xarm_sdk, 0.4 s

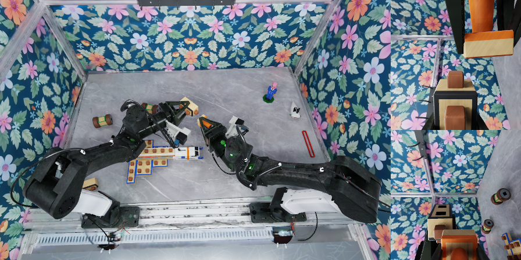R 262 -36 238, 86 51 -7, -4 -6 -100, 31. L 316 24 258, 51 -86 -1, 0 1 -100, 32. Camera -148 10 877, 51 -2 -86, -3 -100 1
right.set_servo_cartesian([262.1, -35.5, 238.0, -94.1, -1.9, -59.1])
right.set_gripper_position(273)
left.set_servo_cartesian([316.1, 23.6, 257.7, -90.6, 0.2, -149.5])
left.set_gripper_position(287)

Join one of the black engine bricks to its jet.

right.set_servo_cartesian([268.1, -31.9, 256.9, -90.1, -1.0, -58.7])
right.set_gripper_position(0)
left.set_servo_cartesian([316.0, 23.6, 258.1, -90.6, 0.2, -149.5])
left.set_gripper_position(0)
